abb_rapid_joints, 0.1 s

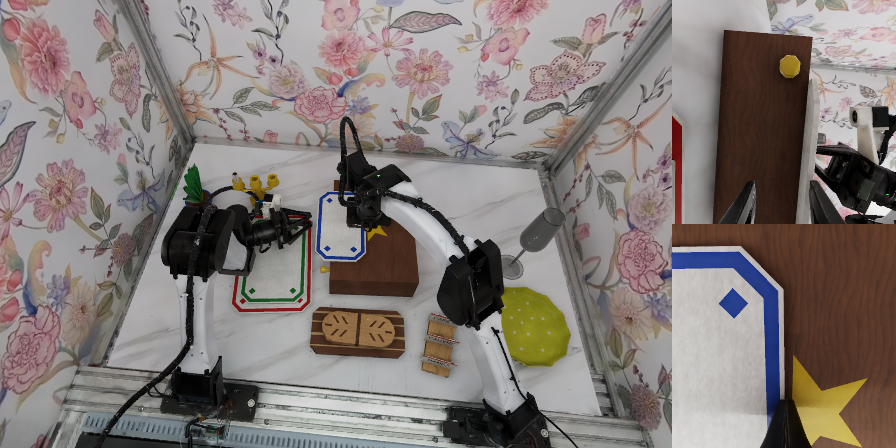R joints 38 136 130 -68 10 33, 428 -1 107, 31 1 -95, 5 -100 0, 0. L joints -1 132 50 77 63 -91, 438 154 71, 45 -89 -5, 9 -1 100, 36. Camera -101 41 899, 54 4 -84, 9 -100 2
T_ROB_R: MoveAbsJ [37.9,136.0,129.9,-68.2,10.0,33.1], vmax, fine, tool0;
T_ROB_R: g_MoveTo 0.0;
T_ROB_L: MoveAbsJ [-0.5,131.9,49.6,77.2,63.4,-90.8], vmax, fine, tool0;
T_ROB_L: g_MoveTo 35.7;

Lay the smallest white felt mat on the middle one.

T_ROB_R: MoveAbsJ [37.8,136.3,129.9,-68.5,10.0,33.1], vmax, fine, tool0;
T_ROB_L: MoveAbsJ [-1.4,131.9,50.0,84.1,60.4,-92.8], vmax, fine, tool0;
T_ROB_L: g_MoveTo 36.6;
